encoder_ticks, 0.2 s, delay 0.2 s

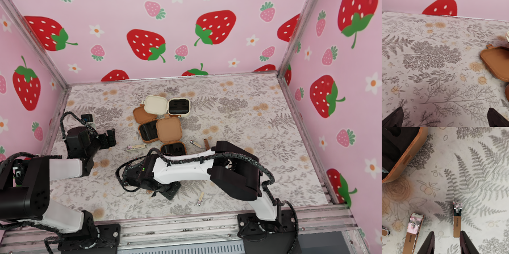R joints 73 117 84 -61 16 115, 147 27 44, 23 -15 -96, -65 -76 -4, 30. L joints 1 90 25 35 3 -3, 386 302 81, 87 -4 -49, 0 -100 8, 92. Camera -136 -45 849, 56 -2 -83, -7 -100 -2
2883,3379,3002,1352,2226,3353,30,2062,3067,2332,2446,2084,2016,92

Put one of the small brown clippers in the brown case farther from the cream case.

2888,3386,3005,1328,2232,3361,29,2062,3067,2332,2446,2084,2016,92
